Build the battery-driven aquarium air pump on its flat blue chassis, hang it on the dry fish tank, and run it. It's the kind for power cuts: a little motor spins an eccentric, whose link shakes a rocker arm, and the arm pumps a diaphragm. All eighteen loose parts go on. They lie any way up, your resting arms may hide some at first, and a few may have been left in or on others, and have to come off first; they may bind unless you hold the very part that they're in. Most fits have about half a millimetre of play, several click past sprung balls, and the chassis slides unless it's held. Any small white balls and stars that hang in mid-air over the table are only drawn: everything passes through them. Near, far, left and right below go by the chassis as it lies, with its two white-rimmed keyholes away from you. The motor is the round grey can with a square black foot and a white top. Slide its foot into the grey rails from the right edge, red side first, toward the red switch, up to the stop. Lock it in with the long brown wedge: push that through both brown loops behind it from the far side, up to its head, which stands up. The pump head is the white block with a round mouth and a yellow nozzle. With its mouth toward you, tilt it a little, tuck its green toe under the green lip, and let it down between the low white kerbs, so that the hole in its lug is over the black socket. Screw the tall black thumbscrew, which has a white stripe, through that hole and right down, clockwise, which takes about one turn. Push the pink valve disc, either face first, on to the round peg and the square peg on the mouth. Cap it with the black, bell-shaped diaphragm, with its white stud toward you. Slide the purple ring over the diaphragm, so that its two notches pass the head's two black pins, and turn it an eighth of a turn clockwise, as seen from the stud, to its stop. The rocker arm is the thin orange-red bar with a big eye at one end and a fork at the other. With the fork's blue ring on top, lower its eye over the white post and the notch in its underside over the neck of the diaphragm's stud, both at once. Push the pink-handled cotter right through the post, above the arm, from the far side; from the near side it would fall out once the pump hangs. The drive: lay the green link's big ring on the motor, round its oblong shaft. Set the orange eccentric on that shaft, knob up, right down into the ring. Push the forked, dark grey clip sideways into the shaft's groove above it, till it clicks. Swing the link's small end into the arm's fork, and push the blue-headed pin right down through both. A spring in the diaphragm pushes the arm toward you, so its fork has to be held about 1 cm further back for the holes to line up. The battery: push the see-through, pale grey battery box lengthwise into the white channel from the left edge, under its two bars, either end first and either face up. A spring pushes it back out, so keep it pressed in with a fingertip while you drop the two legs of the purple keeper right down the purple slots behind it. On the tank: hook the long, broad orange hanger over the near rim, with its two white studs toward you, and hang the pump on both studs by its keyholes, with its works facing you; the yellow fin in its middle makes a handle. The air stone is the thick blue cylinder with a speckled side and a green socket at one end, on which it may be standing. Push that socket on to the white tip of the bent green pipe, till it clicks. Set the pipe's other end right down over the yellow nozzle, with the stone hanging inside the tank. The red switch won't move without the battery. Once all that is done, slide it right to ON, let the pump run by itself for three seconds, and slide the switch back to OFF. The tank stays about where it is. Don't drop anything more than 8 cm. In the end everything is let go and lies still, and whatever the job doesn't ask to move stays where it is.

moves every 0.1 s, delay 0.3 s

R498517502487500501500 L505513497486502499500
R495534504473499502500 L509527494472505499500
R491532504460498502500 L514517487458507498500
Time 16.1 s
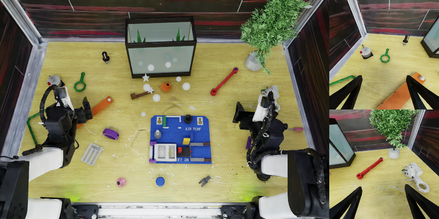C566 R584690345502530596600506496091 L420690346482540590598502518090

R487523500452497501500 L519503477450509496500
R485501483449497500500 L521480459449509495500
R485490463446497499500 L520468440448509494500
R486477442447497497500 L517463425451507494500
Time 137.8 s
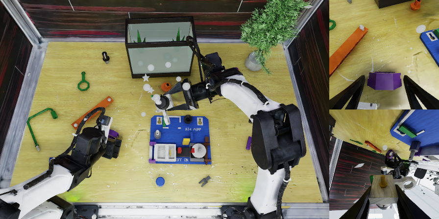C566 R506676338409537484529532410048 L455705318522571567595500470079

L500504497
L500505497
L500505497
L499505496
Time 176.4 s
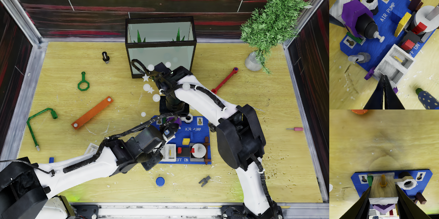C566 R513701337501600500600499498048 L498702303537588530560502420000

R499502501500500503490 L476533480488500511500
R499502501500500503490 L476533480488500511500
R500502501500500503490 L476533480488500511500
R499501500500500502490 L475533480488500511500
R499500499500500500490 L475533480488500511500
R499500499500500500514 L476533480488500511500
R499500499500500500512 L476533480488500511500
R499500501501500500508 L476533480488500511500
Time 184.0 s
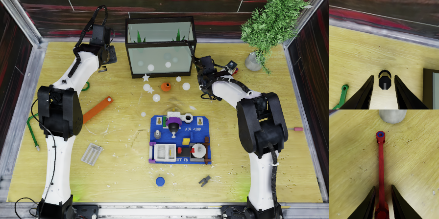C566 R563711373541580543573500431033 L441701405485580558597501524041

R500497503
R500497502
R499498501
R499498501
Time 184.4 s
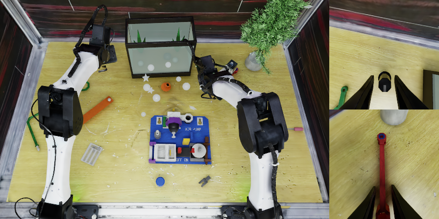C566 R563710374541579545573501432033 L441701406485579559597500524041

R500498501
R500498501
R500498501
R500498501
R500498501
R500498501
R499498501
R500498501
R499498501
hold
R500499500500500500467 L500499500500500500472
R500500500500500500467 L500499500500500500472
R500500499500500500488 L500499500500500500484
R500500500500500500492 L500500499499500500494
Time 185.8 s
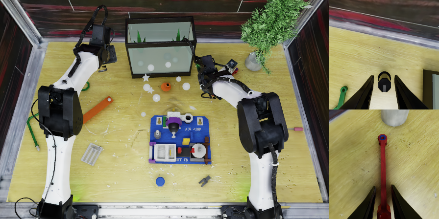C566 R563710375541579545573501432022 L441701406486579559597500523035

R500500499500500500492 L500500499499500500494
R500500500500500500491 L500500499499500500494
L499503498499500500504
L499504497
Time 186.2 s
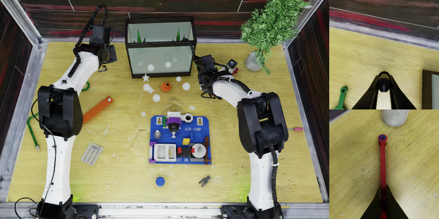C566 R563710375541579545573501432009 L441701406486579560597500523020

L499503498
L499503498
R498494497 L499495498
R497488495 L499486498
R488486484500501500491 L499477493499501500500
R481484474500503500491 L498469489501502500500
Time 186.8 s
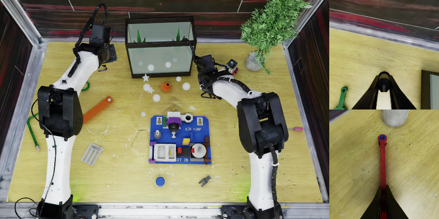C566 R563710375541579545573501432009 L441700406486579560597499523020

R473479466 L496461475503504500500
R470476461500502499491 L494449463505506500500
R473471465502500499491 L492441456508507500500
R478469470504500499491 L491440458511507499500
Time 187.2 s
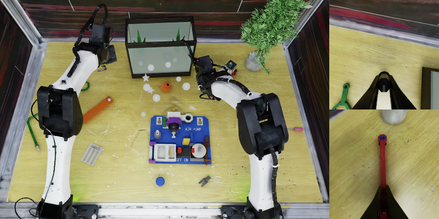C566 R560709371540580544573501432009 L441701403486582556597501523020

R474461476506496501491 L491452461511506499500
R467455480509492502491 L491464464509505500500
R456453479509487503491 L494475474507504500500
R448454478510484503491 L495480480506504500500
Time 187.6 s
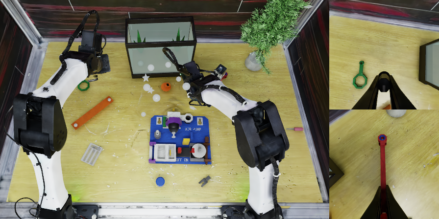C566 R548702363537580547575503434009 L438692385489583555598501518020

R442462476508481503491 L497480491506503500500
R440468475507480502491 L498480498507502500500
R439476474505478501491 L499479503507501500500
R436478473505477501491 L499480503507501500500
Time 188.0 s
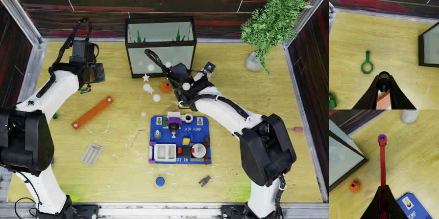C566 R532688357525577559584513447009 L437689374491583555599500515020

R433482473505477501491 L498480503506501500500
R430483474505476502491 L498480503506501500500
R429492475504476501491 L499481503506501500500
R430505476502477499491 L499487502504501500500
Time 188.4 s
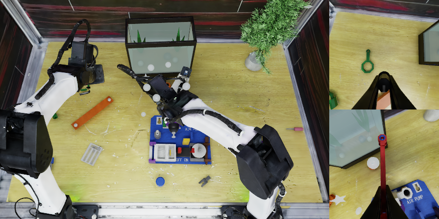C566 R512684348511575565594514468009 L436689374492582556599500514020

R438528480499480495491 L499496501
R445545483496482492491 L499503500
R463551491495487492491 L500505499
R475547498496492493491 L500505499
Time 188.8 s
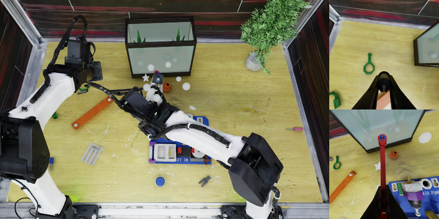C566 R491681340494573568598515492009 L436683374492579561599499513020

R488538505497496495491 L501504500
R493531509498499496491 L501504500
R497525509 L500504500
R498523509499500498491 L500503500
